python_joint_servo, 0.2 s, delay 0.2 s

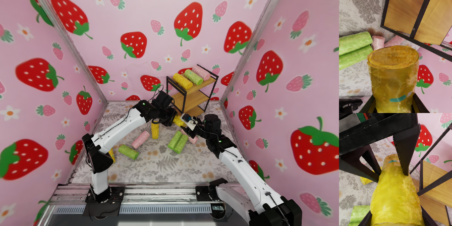R joints 16 61 46 -11 -25 -32, 316 -141 262, 67 63 -39, 74 -59 33, 47. L joints -47 116 121 -56 6 -100, 346 -87 265, 35 -53 -77, 66 -44 61, 43. Camera -52 -56 799, 64 0 -77, -1 -100 0
right.servo_j([0.283, 1.065, 0.810, -0.191, -0.441, -0.562])
right.gripper.move(0.047)
left.servo_j([-0.816, 2.018, 2.103, -0.974, 0.103, -1.752])
left.gripper.move(0.043)

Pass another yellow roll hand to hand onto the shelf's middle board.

right.servo_j([0.294, 1.083, 0.821, -0.183, -0.431, -0.558])
right.gripper.move(0.016)
left.servo_j([-0.814, 2.017, 2.087, -0.958, 0.115, -1.752])
left.gripper.move(0.082)
